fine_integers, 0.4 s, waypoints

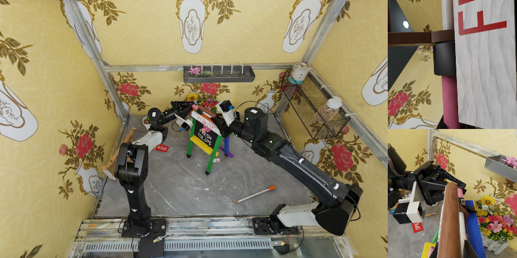R 336 -24 402, 71 68 -20, 70 -69 16, 22. L 462 74 371, 33 -91 27, 26 -19 -95, 17. Camera -140 64 889, 65 0 -76, -1 -100 -1
33645,-2354,40220,-19517,-9755,-17022,2207,46153,7363,37108,-1361,16760,-21391,1657

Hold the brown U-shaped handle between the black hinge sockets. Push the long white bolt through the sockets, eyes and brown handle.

32554,-2559,40527,-19482,-11379,-18397,3554,46119,7350,37106,-1193,16779,-21476,1438
